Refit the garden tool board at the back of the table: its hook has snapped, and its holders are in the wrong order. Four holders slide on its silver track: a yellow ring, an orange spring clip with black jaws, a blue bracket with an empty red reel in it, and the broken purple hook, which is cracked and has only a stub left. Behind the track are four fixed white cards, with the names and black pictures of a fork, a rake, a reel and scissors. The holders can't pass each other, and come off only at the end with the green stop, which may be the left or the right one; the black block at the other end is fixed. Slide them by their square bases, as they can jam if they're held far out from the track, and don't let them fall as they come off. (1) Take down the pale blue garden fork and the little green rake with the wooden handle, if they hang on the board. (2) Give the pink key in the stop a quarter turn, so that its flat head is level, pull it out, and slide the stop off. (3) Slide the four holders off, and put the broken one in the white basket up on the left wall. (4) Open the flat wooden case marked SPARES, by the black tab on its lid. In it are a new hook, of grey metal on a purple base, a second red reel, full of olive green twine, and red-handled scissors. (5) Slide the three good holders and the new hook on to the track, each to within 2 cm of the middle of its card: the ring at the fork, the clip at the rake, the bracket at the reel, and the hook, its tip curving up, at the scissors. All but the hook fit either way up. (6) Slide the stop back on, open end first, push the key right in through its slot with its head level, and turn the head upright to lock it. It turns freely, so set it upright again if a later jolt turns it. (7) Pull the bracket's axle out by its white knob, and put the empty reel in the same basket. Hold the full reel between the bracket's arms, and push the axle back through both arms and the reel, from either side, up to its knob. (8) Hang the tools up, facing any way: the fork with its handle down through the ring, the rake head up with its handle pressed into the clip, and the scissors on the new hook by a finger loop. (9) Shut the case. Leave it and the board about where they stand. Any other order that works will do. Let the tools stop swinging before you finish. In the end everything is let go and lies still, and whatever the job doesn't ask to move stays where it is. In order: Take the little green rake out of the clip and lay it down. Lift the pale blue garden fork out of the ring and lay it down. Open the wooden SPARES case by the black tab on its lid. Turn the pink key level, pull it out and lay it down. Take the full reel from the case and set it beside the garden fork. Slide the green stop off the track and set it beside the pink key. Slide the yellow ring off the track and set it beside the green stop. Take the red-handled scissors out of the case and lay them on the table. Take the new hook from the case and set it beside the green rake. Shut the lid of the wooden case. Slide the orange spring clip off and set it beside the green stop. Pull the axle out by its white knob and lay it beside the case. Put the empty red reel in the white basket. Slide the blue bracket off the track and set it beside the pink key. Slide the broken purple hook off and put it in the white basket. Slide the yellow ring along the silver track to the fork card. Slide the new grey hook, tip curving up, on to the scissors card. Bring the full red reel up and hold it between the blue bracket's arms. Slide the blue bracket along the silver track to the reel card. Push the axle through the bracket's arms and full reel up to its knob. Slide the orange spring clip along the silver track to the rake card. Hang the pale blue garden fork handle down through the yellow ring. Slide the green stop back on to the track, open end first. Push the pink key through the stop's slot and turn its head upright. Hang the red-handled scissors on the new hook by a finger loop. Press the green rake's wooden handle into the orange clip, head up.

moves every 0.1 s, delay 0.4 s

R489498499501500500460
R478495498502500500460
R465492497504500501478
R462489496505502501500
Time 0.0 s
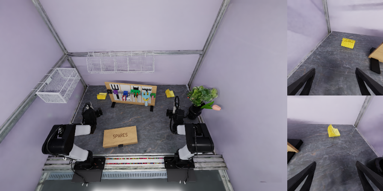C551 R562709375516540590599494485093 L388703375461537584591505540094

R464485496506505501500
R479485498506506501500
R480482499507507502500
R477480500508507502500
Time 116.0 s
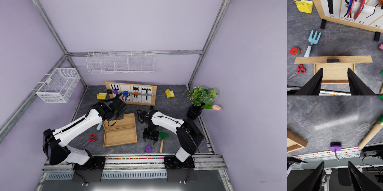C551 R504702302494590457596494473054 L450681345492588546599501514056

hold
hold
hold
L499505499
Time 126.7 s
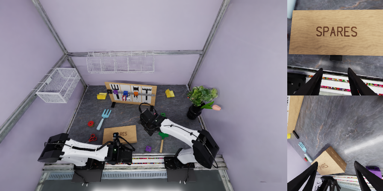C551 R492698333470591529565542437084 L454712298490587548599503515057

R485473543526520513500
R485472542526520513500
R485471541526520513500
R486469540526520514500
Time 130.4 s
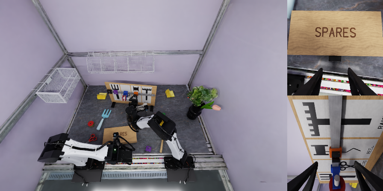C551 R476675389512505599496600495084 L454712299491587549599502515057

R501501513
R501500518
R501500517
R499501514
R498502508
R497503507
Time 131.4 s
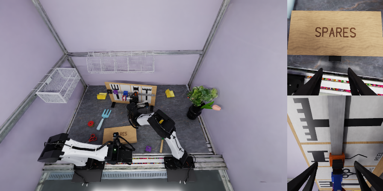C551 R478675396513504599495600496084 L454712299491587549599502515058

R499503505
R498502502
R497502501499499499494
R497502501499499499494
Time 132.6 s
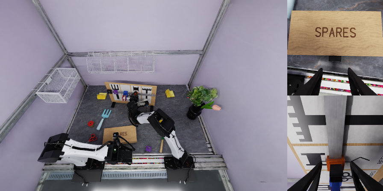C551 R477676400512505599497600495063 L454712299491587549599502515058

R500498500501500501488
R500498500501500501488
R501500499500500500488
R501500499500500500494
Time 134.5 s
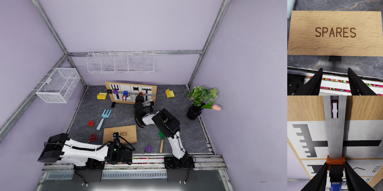C551 R488675398510504599496600496038 L454712299491587549599502515058

R535501493
R538501493
R538501493
R535500494
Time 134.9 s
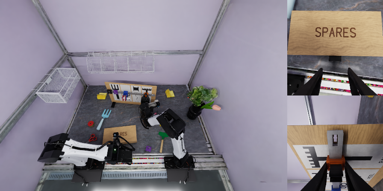C551 R500675397509504599496600496038 L454712299491587549599502515058

R538500494499501499500
R538500494
R532500494
R527500495
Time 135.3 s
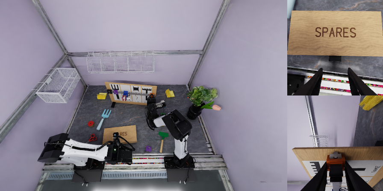C551 R512675395510504599495600496038 L454712299491587549599502515058

R519494496
R509489497502498501500
R502487498503498501500
R505496496495498501500
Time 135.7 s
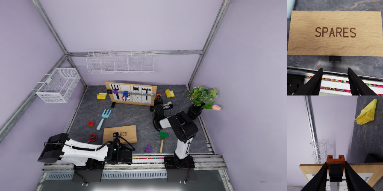C551 R526678394514507599497600494038 L454712299491587549599502515058

R511507492487498502500
R517514489480498502500
R518523488476498502500
R516533487472497502500
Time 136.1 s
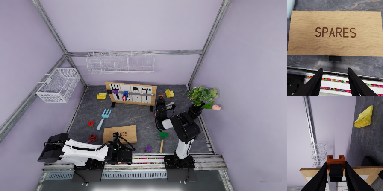C551 R529679393512508599497600492038 L454712299491587549599502515058

R515538486470497501500
R514535486470497502500
R514528487472497502500
R513523487473497503500
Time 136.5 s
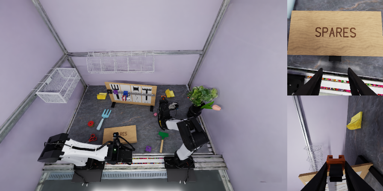C551 R534681391511524596495597476038 L454712299491587549599502515058

R512522487472497503500
R510520486472497503500
R509519486472497502500
R508520485471496502500
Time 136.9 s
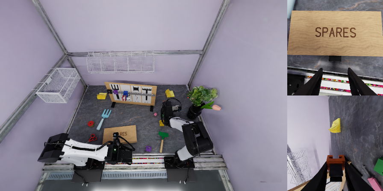C551 R540693387509552585494586449038 L454712299491587549599502515058

R508523484470496501500
R507521483469496501500
R506518483470496501500
R505515483470496501500
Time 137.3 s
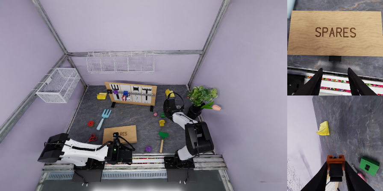C551 R545698386506572569492570429038 L454712299491587549599502515058

R505514482469496501500
R505513481469496501500
R506512479468496501500
R506512477468496501500
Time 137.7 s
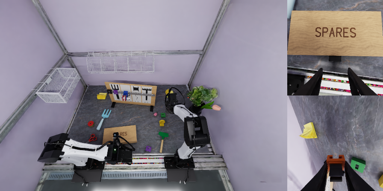C551 R547703385503588548492548412038 L454712299491587549599502515058

R506511475468496500500
R505514476474497500500
R503516476480497500500
R502516479486498500500
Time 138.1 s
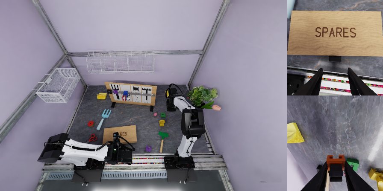C551 R549707385500597523494523403038 L454712299491587549599502515058

R502513485490499500500
R502508490493499500500
R502507491494499499500
R502508492495499499500
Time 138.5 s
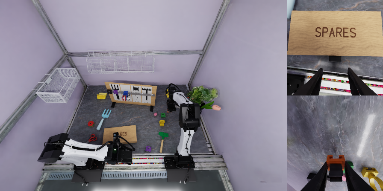C551 R550713382499600502496502400038 L454712299491587549599502515058

R502509492495499499500
R502511492496499499500
R502512492496499499500
R502509492496499499500
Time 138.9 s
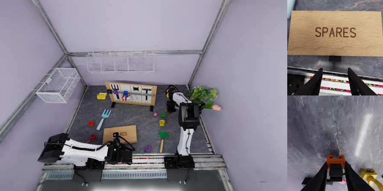C551 R550716381498600499496499400038 L454712299491587549599502515058

R502506493496499499500
R502504493496499499500
R502504492496499499500
R502504492496500499500
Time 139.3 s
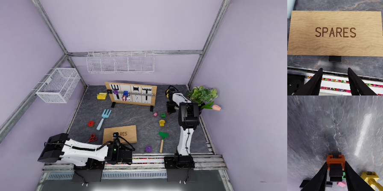C551 R550718380498600498496498400038 L454712299491587549599502515058

R502504492496500499500
R502504492496500499500
R502503492496500499500
R502501494497500499500
R502500496
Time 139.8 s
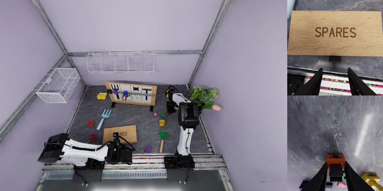C551 R550718381498600498496498400038 L454712299491587549599502515058

R502500498
hold
hold
hold
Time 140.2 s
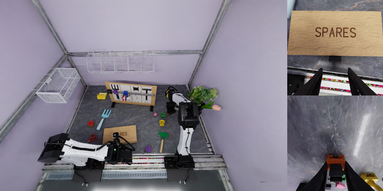C551 R550719379498600496497495400038 L454712299491587549599502515058

hold
hold
R500500500500500500525 L495488502502498492519
R499500500500500500525 L490477504503497485519
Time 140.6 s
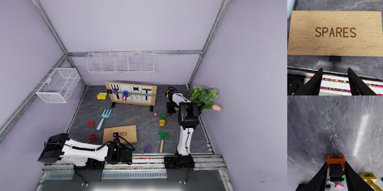C551 R551719379499600495496495400038 L454712299491587549599502515058

R499489500500500500514 L486468507505495478510
R500479500 L485466510506493477500
R498464501501497500500 L486471517506492478500
R496452504504495500500 L488475524506492479500
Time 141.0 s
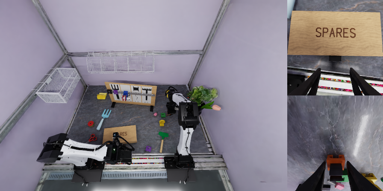C551 R551719379499600495496495400055 L454710299494587549599498515071

R492458502508488500500 L493479533506493479500
R488467499510483500500 L500481539507496479500
R489478499509485500500 L508487528505500484500
R486486500509483500495 L516488528505503483500
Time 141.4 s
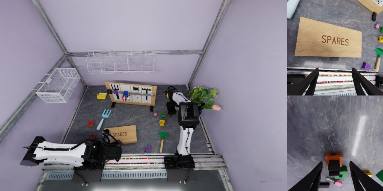C551 R551716378499600492497492400062 L450700302515584552593470521076

R486489504511481501495 L521488532505505482500
R487488505511483501495 L518487533505504481500
R485484508513482501495 L521482536507505479500
R483484510515480502495 L525479538508507477500
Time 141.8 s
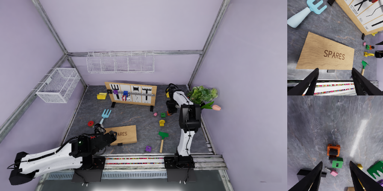C551 R549709376500600497509497401061 L445695314523577560582452530076

R483485508514482502495 L524478536509506478500
R482485508514481502495 L524477539510506477500
R481484510515480502500 L525475541510506476500
R481485510514482503500 L522475539510505478500
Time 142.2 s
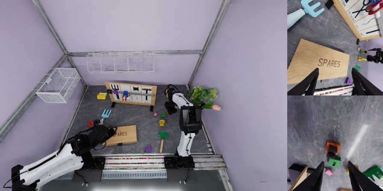C551 R547710373500600500523500403054 L445694322528573562575443533076

R480484510514481503500 L522472541512504477500
R480483511515480502500 L522470543513504475500
R481484510514482502500 L518470540513503477500
R479482510515481502500 L517466543514502476500
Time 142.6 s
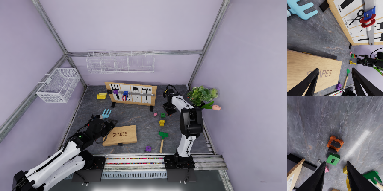C551 R544709371500600507540506409048 L447692334538566565563430534076

R478482511515480502500 L517465544514502475500
R479482510514482502500 L515464541514501476500
R478481511515481501500 L514463543515501475500
R477480511516480501500 L514458545516500474500
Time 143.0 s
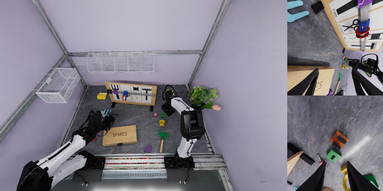C551 R540709369499599513557512418048 L449692347546557568548419535076

R479481510515482501500 L513459542516500477500
R477479511516482501500 L514455544516500477500
R476479512517481500500 L515449548518500476500
R478479511516483500500 L513451544517500479500
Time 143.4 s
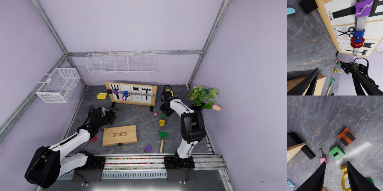C551 R537708367497598519570516430048 L450691359552547571532412534076

R476478512518481500500 L516458536516501484500
R475476513519480499500 L520462530515502488500
R472474513521477497500 L518467522513503491500
R470472514522476496500 L514471514511503493500
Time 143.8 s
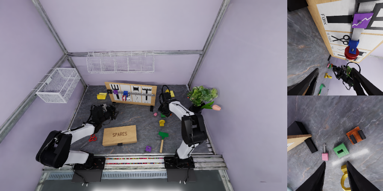C551 R533708366496597525580519442048 L452689369555537575517407533076

R470472514523476496500 L509473507510503495500
R471471514523477496500 L508475506510503495500
R471471514524477496500 L508475506509503496500
R471469515524477497500 L509476506509503496500
